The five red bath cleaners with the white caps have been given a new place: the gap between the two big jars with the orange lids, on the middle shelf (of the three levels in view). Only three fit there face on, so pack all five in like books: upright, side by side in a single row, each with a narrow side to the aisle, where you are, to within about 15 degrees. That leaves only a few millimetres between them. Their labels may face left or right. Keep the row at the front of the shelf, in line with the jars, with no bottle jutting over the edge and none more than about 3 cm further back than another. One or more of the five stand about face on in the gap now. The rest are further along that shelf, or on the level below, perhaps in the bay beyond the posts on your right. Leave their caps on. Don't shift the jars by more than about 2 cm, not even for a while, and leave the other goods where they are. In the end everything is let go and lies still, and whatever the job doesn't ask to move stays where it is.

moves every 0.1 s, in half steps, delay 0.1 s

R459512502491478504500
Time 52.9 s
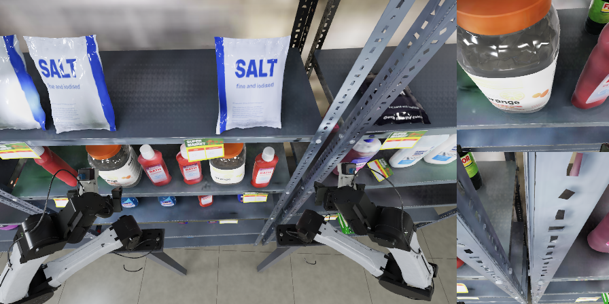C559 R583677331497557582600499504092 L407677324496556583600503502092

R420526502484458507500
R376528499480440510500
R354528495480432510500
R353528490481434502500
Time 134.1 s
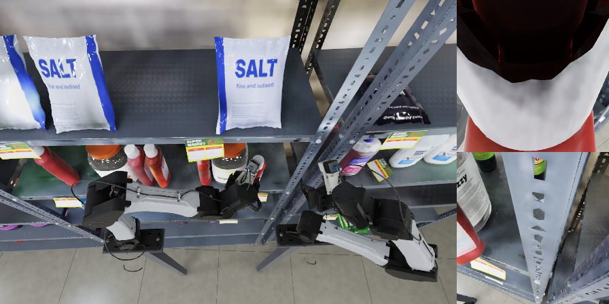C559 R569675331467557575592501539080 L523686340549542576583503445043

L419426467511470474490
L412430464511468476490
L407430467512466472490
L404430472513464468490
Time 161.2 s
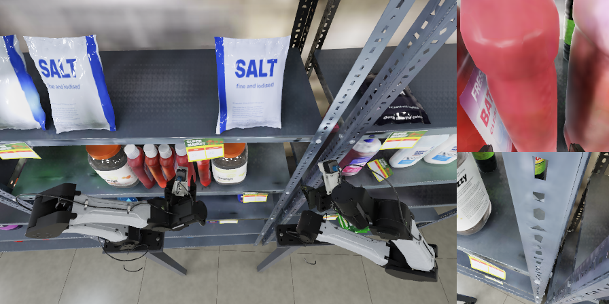C559 R569675331468558575592501539080 L464697343504529596599510493052

L512464429479522471500
L514462440481520474500
L511466445484520480500
L511484467490512490500
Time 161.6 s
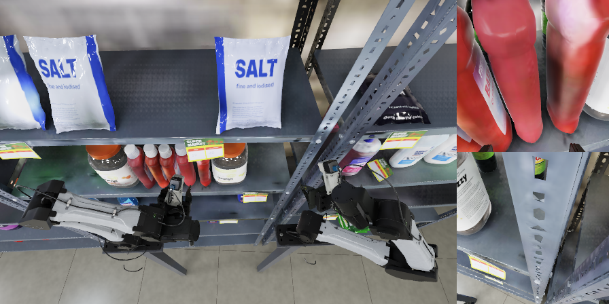C559 R569675331468558575592501539080 L464691331519536591597506478052

L511496486493504493500
L507502495
L505500497
L505498497
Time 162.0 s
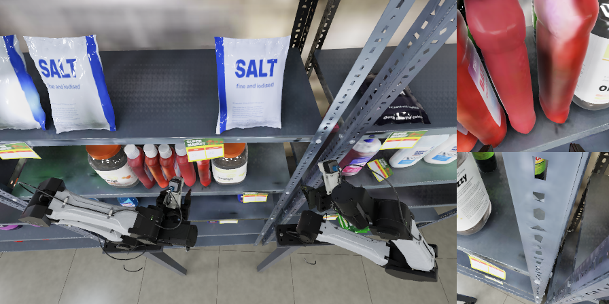C559 R569675331468558575592501539080 L464690330520538590597505476052

L507498497
L507498495
L505498495
L505498497
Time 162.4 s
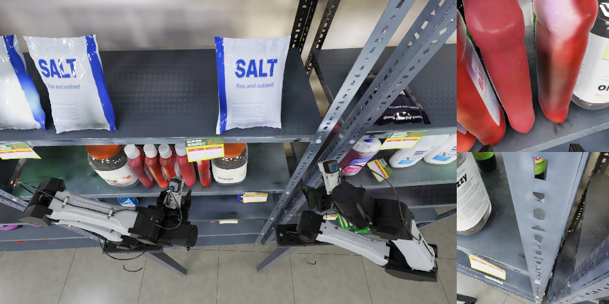C559 R569675331468558575592501539080 L465690330520539590597505476052

L505496497
L505496497
L505496497
L503498496
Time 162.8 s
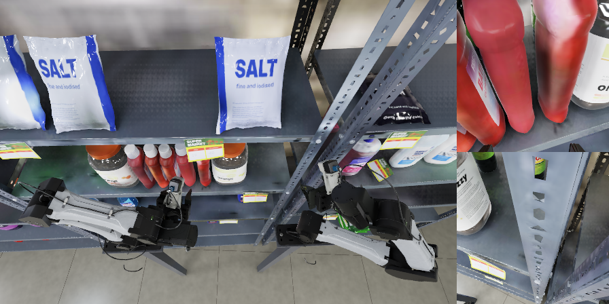C559 R569675331468558575592501539080 L465690330521539590597505476052

L503498496
L503498496
L502498498
L502498498
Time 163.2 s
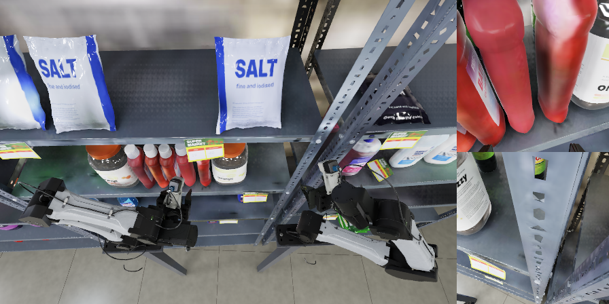C559 R569675331468558575592501539080 L465690330521539590597505476052

L503498496
L505498497
L505498497
L503498496
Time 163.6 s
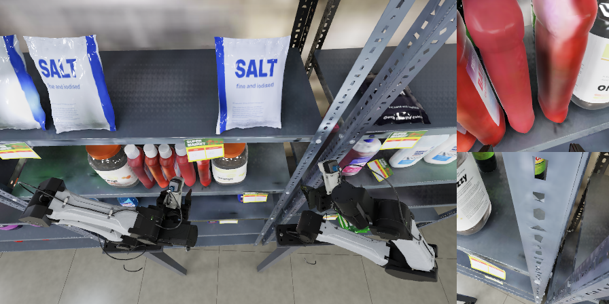C559 R569675331468558575592501539080 L465690330521539590597505476052

L503498496
L503498496
L503498496
L503498496
L502498498
L502498498
L503498496
L503498496
L503498496
L503498496
L503498496
L502498498
L502498498
L503498496
L503498496
L503498496
done
